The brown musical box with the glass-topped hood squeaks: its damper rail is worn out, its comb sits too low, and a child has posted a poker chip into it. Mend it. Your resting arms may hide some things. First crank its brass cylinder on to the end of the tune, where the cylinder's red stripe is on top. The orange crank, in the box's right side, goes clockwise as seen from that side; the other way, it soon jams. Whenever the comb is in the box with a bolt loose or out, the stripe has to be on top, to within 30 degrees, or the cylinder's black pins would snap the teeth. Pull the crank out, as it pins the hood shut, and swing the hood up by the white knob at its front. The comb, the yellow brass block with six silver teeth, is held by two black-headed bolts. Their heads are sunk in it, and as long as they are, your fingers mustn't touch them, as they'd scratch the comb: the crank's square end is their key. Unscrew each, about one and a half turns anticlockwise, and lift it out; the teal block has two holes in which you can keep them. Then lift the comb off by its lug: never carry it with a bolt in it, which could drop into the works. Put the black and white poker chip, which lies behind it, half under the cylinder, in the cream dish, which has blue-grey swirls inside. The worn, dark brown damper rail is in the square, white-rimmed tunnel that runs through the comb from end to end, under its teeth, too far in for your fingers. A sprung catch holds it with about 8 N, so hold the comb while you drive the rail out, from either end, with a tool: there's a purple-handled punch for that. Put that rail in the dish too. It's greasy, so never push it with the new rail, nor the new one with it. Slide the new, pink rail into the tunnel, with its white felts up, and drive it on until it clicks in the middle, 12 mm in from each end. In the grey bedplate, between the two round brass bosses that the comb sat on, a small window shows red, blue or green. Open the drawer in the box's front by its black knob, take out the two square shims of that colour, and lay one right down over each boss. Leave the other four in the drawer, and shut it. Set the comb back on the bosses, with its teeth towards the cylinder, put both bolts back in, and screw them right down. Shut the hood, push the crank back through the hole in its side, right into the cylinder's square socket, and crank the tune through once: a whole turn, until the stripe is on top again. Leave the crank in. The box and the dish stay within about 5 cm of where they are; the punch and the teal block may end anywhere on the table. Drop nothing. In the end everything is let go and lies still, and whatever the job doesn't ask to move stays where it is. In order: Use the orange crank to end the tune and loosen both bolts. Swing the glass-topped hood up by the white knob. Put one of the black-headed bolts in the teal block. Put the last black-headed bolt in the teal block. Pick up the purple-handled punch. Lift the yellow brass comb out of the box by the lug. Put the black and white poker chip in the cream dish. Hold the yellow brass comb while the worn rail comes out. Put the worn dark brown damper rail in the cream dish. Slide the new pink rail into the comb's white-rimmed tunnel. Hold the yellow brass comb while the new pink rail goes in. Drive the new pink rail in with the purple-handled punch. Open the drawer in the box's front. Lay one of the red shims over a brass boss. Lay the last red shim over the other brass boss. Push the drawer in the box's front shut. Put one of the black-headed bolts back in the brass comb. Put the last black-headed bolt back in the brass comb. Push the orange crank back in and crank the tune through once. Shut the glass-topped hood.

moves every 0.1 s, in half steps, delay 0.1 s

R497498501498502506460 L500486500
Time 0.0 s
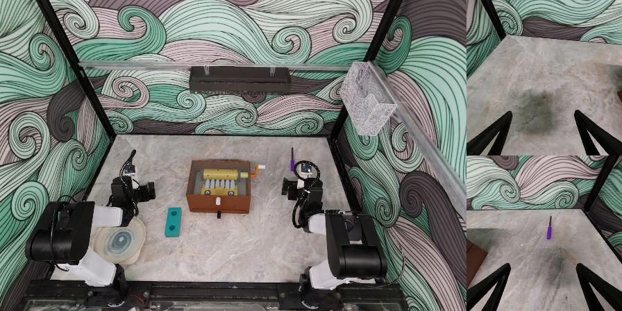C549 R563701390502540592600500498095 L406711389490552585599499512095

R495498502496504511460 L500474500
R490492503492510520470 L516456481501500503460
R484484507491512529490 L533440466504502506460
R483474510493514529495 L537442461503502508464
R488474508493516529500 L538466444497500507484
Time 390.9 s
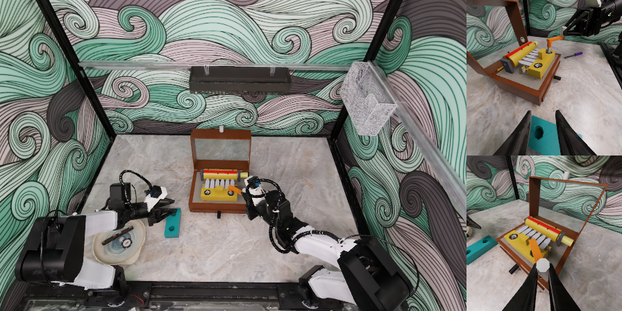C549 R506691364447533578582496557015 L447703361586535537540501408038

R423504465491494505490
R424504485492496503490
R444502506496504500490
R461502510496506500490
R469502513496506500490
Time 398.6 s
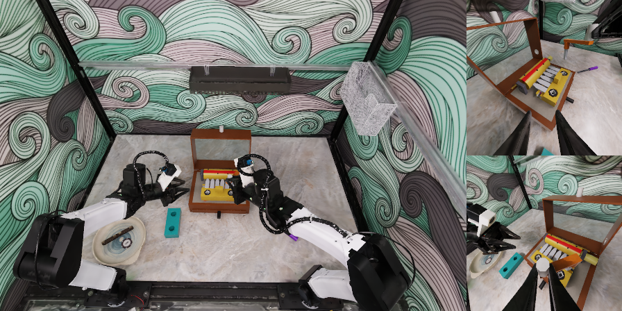C549 R497673369436536568577525558015 L459687378578538550554500416038

R550478505490508520490 L530458577485464505500
R553480508493512519490 L530460575485464505500
R557488508493514519490 L529460574485464505500
R559496509491514516490 L529462574485464505500
R562502507491516518490 L529462574485466505500
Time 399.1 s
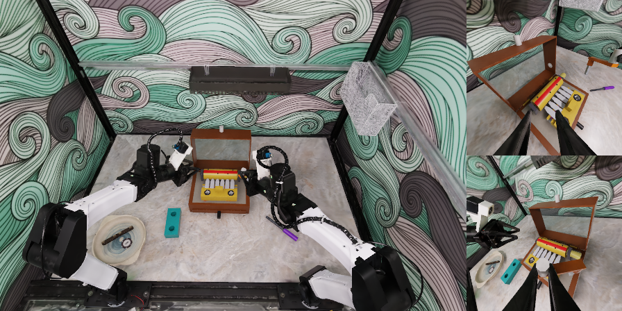C549 R509669374441532574580537548015 L467676391568542560567497426038

R563504510493516519490 L529462572487466506500
R561504509492518520490 L527462571487466506500
R558500512495518524490 L528462569487466506500
R552494514497520525490 L528464569487466506500
R551492514499520525490 L527466567487466506500
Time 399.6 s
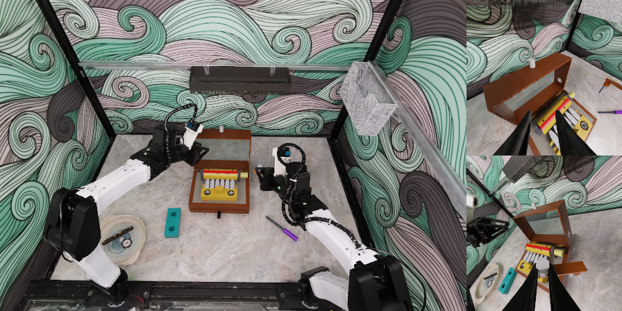C549 R523670380450531581581549532015 L475665405557546568578495438038

R544490513500520528490 L528468565486466507500
R542492514500520528490 L528468565486466507500
R539494516500520528490 L527468562486466507500
R539498520496524531490 L525492562486466507500
R544504524493528534490 L524516559484466509500
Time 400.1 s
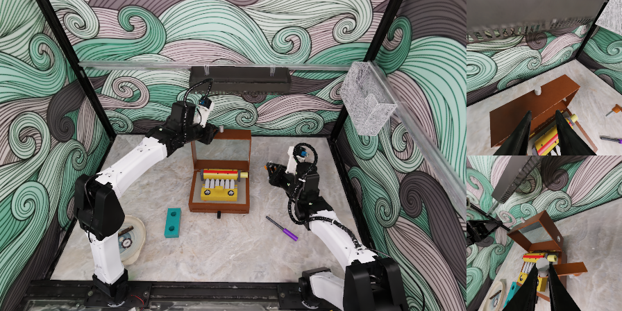C549 R532668384458526587576562518015 L484654418546549574587494450038

R542512523488532536490 L512558541486474509500
R542514523485534537490 L502586522488480508500
R538514524481536536490 L493574506491486507500
R536514523480536535490 L495538507499490504500
R535508525477538536490 L502496512507492499500
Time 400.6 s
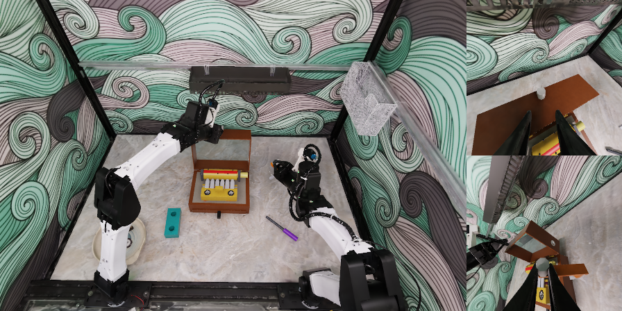C549 R539672389469530590563578495015 L485665422536559572591494459038

R534508522475536535490 L504492510507494499500
R530514521471536534490 L504494510507494499500
R530524516468534532490 L503494508507494499500
R527532513465532533490 L503496508505496498500
R524536510463530533490 L502500505
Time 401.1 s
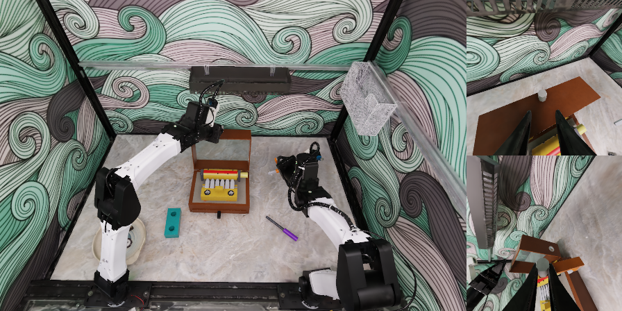C549 R544673394480540590542586471015 L485664423536556575592494460038

R520540508459528533490
R517544507457524532490
R512548503457520532490 L500504500
R507554499454516533490 L501506498
R498558495454510535490 L501506498
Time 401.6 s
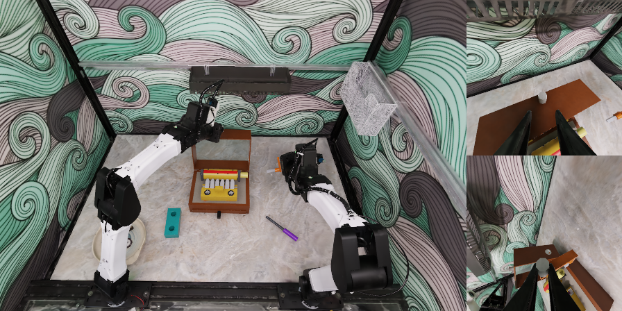C549 R547679399483556581519582446015 L485663423535555576592494461038

R491558494454508535490 L501504498
R480554492456504534490
R472550489462502530490
R470542488468500526490
R479528487477498519490
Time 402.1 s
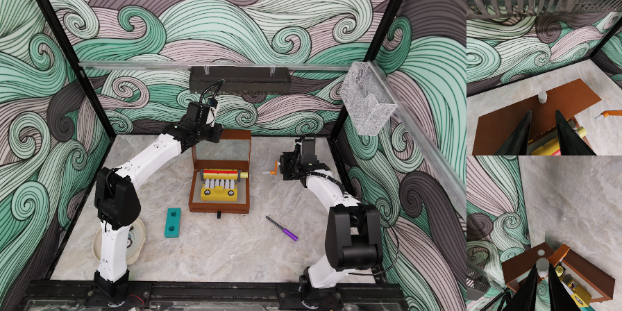C549 R546688400475570567501569428015 L485664423535555575592494461038

R478516489487498512490
R478508491493498508490
R477506493494498504490
R476506495
R472506495
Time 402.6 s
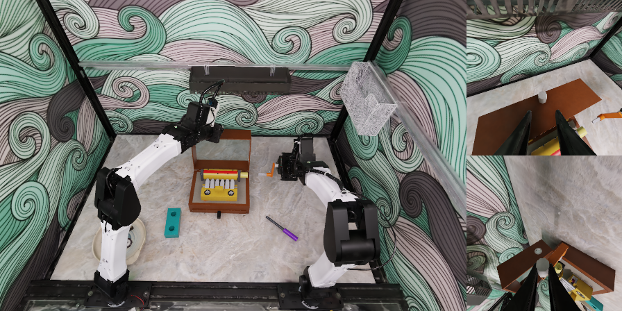C549 R543689400471572564497566425015 L485664423535555575592494461038

R472508495
R481506494
R489506496
R495506496
R495506496
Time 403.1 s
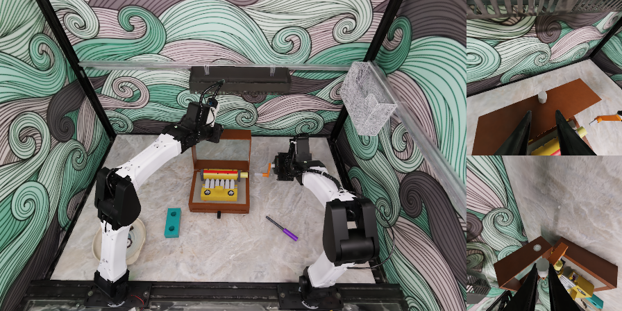C549 R541689400470572563496565424015 L485664423535556575592494461038

R497506497
R495506496
R497506497
R497504497
R501504498
hold
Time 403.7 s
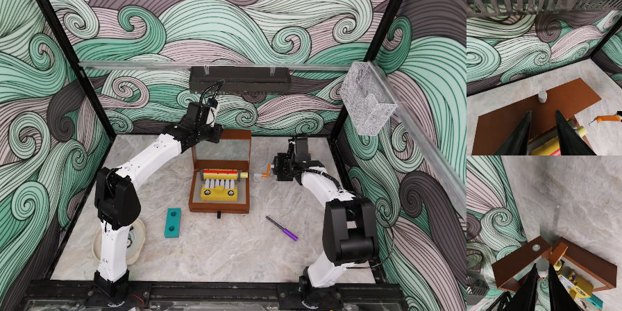C549 R540690399470572562497564424015 L485664423535556575592494461038

hold
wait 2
L503502508
L506508513
L509516521
L509522525
